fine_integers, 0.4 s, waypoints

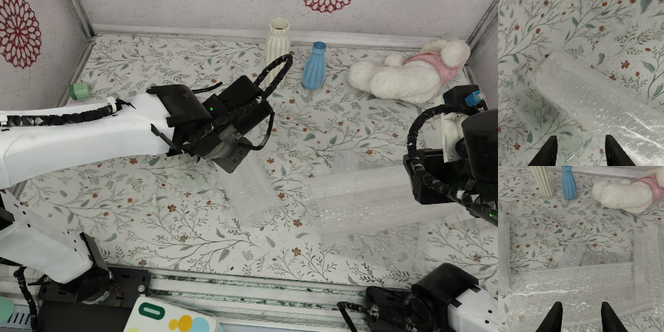R 177 -238 257, 73 12 -67, 17 -99 0, 36. L 263 79 146, 55 -3 -84, -50 -82 -29, 44. Camera -121 3 692, 52 4 -85, 8 -100 0
17692,-23797,25713,-28011,-2322,-12417,3565,26259,7879,14604,-27407,8866,-8315,4371

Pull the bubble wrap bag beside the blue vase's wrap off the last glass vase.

16030,-19157,24530,-28195,-2792,-12005,3468,27912,10314,15325,-28900,4629,-7940,4494
